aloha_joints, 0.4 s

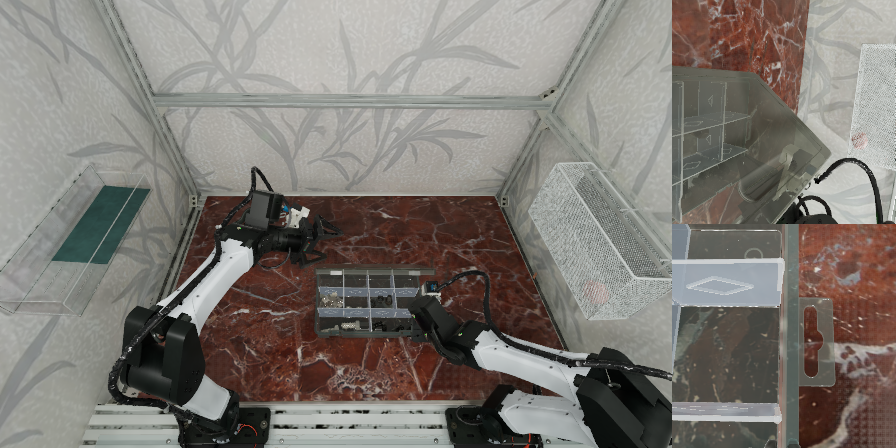R joints 41 70 25 -15 25 34, 242 -184 47, 62 0 -78, 1 -100 1, 3. L joints -17 89 73 -29 49 -54, 344 66 246, 22 -86 -46, 14 -44 89, 85. Camera -117 51 886, 63 0 -77, 0 -100 0
[-0.299, 1.545, 1.274, -0.500, 0.857, -0.938, 0.92, 0.724, 1.217, 0.442, -0.256, 0.429, 0.597, 0.03]

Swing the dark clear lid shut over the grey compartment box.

[-0.299, 1.544, 1.274, -0.500, 0.857, -0.937, 0.91, 0.720, 1.213, 0.440, -0.253, 0.427, 0.594, 0.28]
